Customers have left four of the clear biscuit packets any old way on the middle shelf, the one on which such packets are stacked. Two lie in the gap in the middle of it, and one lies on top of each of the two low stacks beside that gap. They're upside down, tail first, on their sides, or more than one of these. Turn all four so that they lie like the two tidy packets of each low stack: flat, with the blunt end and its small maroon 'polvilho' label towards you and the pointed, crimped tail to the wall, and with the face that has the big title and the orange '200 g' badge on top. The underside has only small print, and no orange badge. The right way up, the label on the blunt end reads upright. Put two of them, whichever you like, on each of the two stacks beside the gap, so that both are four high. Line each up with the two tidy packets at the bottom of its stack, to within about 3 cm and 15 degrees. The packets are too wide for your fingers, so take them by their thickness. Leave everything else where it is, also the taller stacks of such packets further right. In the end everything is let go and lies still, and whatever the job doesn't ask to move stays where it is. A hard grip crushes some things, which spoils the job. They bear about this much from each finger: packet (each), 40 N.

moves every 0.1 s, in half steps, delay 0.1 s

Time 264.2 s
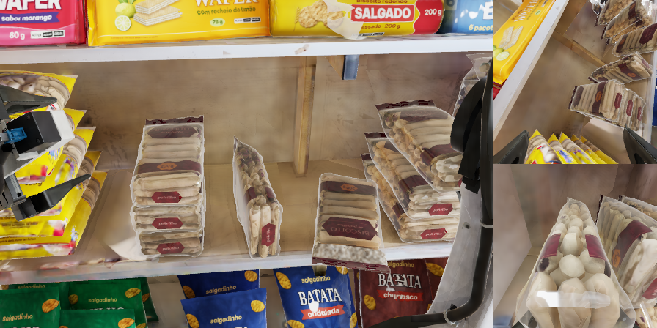C532 R583593398474502596504600499051 L448564365560514579538582456090

R508508499498506506500
R506504500
R506502500
hold
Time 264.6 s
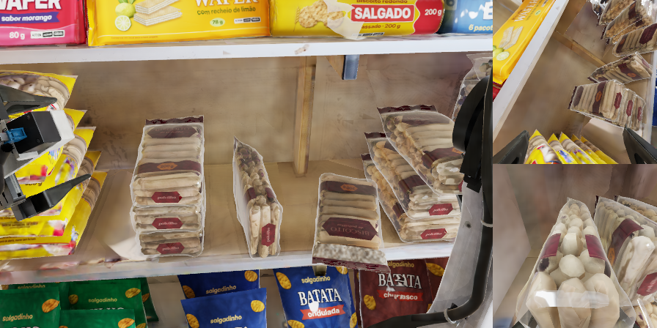C532 R584595398475502597501600498051 L448564365560514579538582456090

hold
hold
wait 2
R494512500500502500500
R488526501
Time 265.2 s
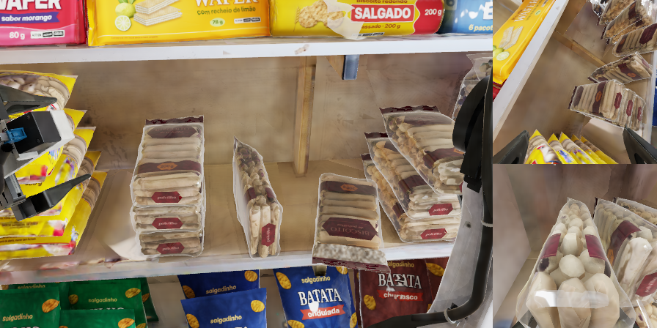C532 R584595398476502597501600498051 L448564365560514579538582456090

R490538501
R494540502
R494526504
R494512504
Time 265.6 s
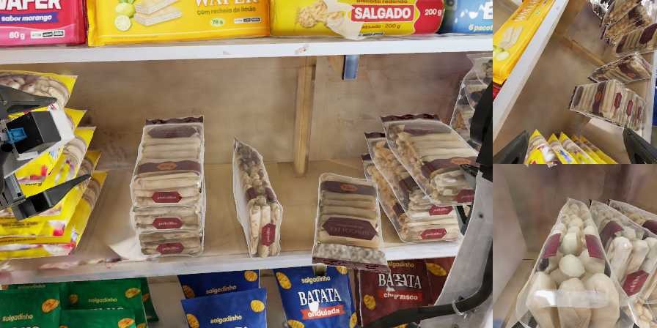C532 R584600397478502598501600498051 L448564365560514579538582456090

R494504504498500500540
R492500503500500500540
R492500503500498498524
R492502503
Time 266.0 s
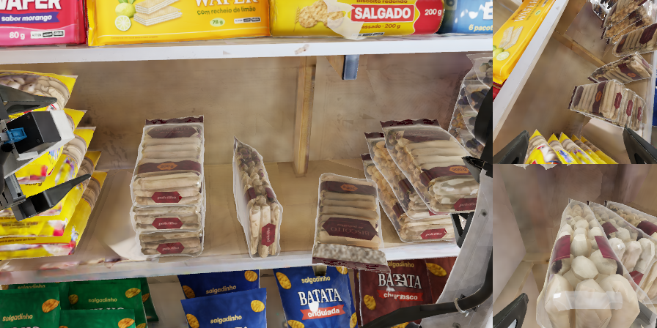C532 R584601397479502598501600498090 L448564365560514579538582456090

R492502503
R494502502
R496502502
R498510496498500498500
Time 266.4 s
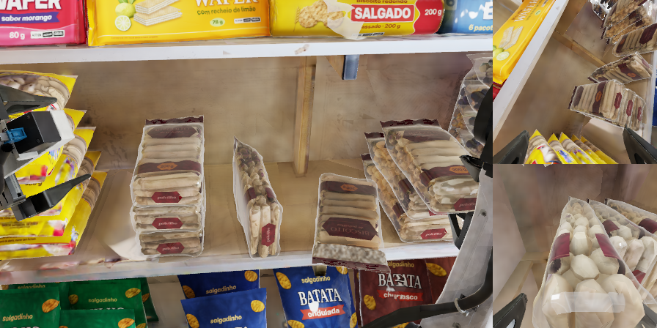C532 R584601397478503598501600498091 L448564365560514579538582456090

R499518490496502496500
R499518478495504492500
R504510470493506487500
R506498464495508482500
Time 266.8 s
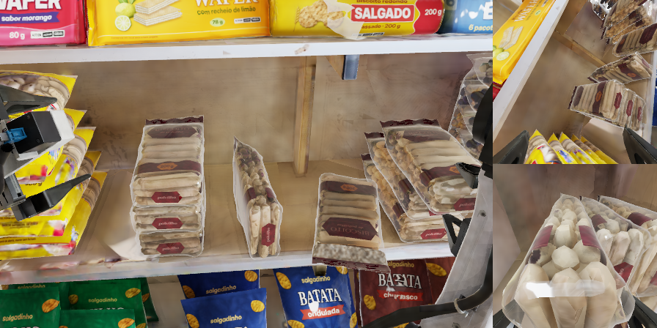C532 R582604396478507597500600493091 L448564365560514579538582456090

R511490463498508476500
R510492465496506476500
R508494464496506474500
R508490464498504472500
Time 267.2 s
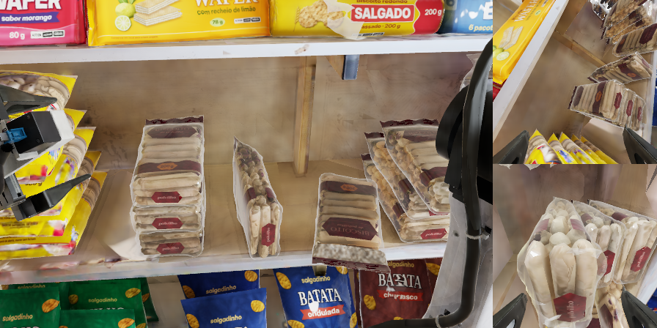C532 R583605390483514598504599486091 L448564365560514579538582456090

R506492464498504472500
R506494464498504474500
R506492466498502474500
R506494476504492434494
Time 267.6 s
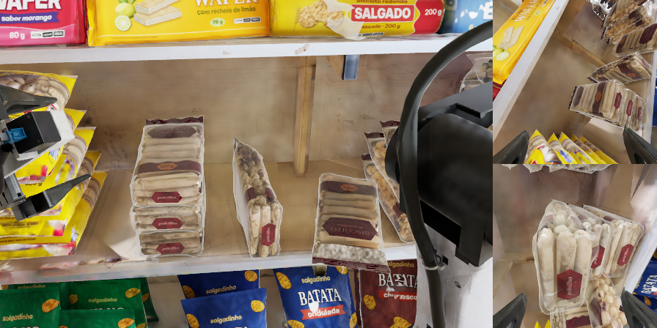C532 R583605385488520597512597481091 L448564365560514579538582456090

R505490488511480391494
R504490494515470359487
R504492496516468347488
R506492496519466339493
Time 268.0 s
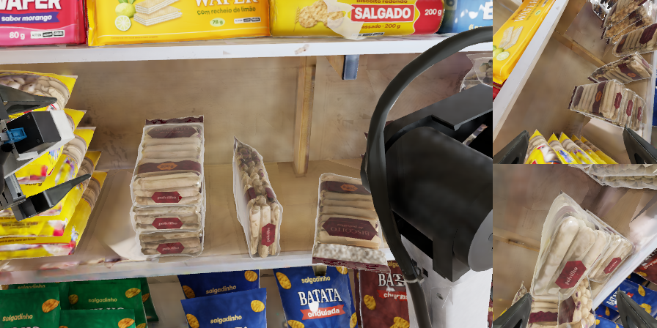C532 R583605383489522597557581487079 L448564365560514579538582456090

R508490497519464337500
R505490512514474377500
R502490528511482419500
R503494544507490454500
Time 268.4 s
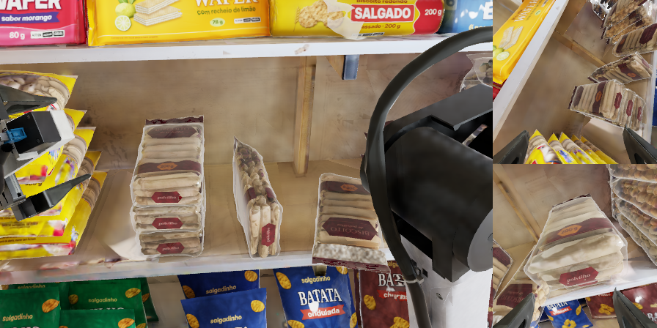C532 R584603384490522597597523505075 L448564365560514579538582456090

R501506552501496478500
R502506558499500486500
R506502561499502488500
R512496561501504488500
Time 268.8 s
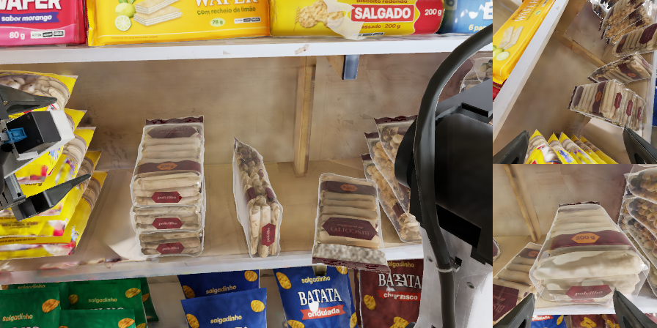C532 R581604392488522597599505511075 L448564365560514579538582456090

R516490563501504488500
R517490543500504494500
R518488525
R518486493502504498517
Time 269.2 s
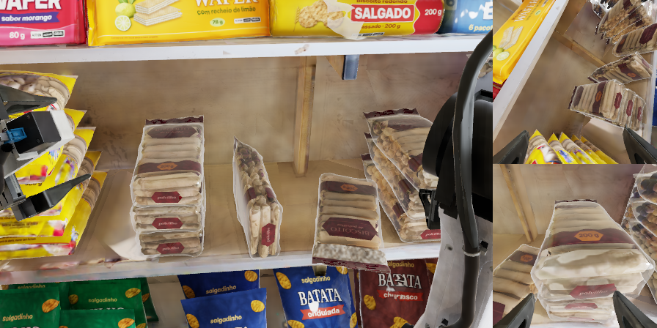C532 R581605399489523597599500511075 L448564365560514579538582456090

R518482471504502498517
R489488457496502500509
R457496451490500499500
R430506463486498499500
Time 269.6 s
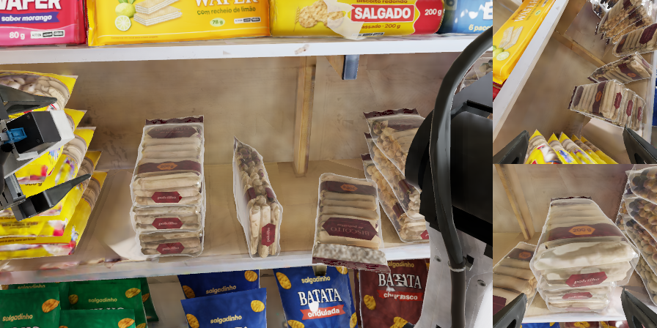C532 R580605395491527596600502508091 L448564365560514579538582456090

R429508481484500497500
R426516491480502499500
R432518491478504499500
R436520492478506499500
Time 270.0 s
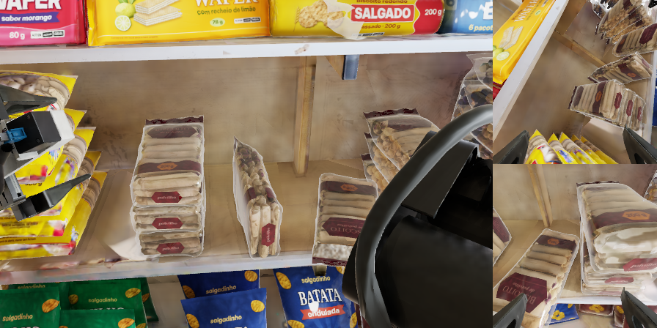C532 R565606390487537592599502514091 L448564365560514579538582456090

R438520494478508501500
R466516496484510503500
R468516498486510503500
R454518499486508503500
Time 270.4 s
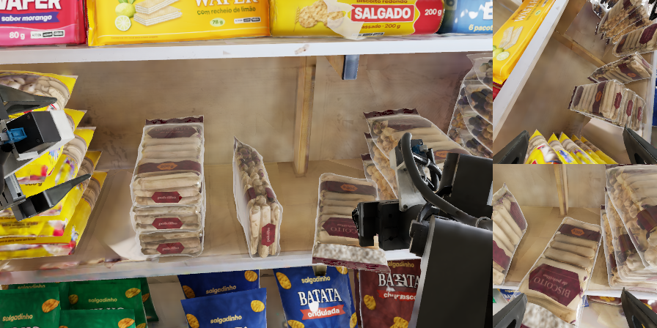C532 R553609389485546587599501517091 L448564365560514579538582456091

R434518498486504503500
R464514498490510505500
R468514496490512505500
R454514493492510503500
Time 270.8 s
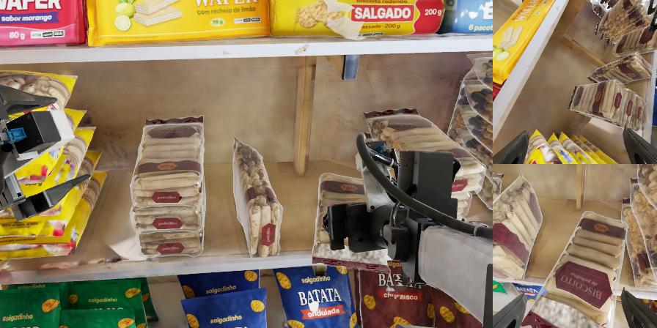C532 R542611389481551584598501521091 L448564365560514579538582456090

R432512491492504503500
R464510496494510504500
R470508494496514504500
R456504493498512504500
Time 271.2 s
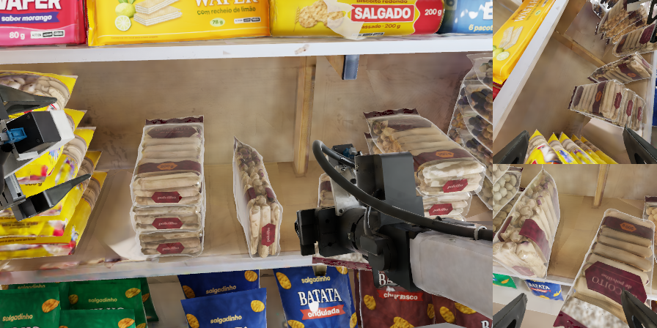C532 R530611387478553582597501526091 L448564365560514579538582456091

R437504490500508504500
R466502496502512504500
R472500502506516504500
R468498504508516505500
